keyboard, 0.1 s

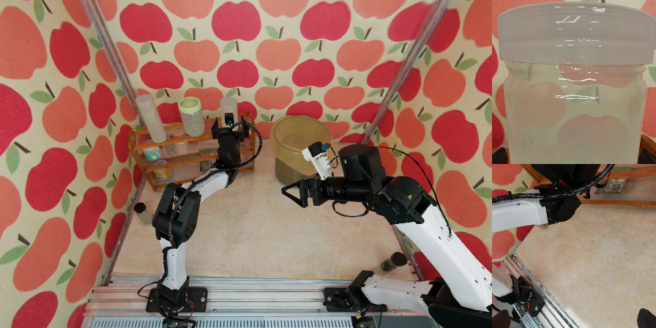R 138 496 343, -70 56 43, 70 43 57, 95. L -64 540 693, -11 -22 97, 99 0 11, 95. Camera 883, 0 76 65, 100 0 0

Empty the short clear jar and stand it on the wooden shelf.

L> s9
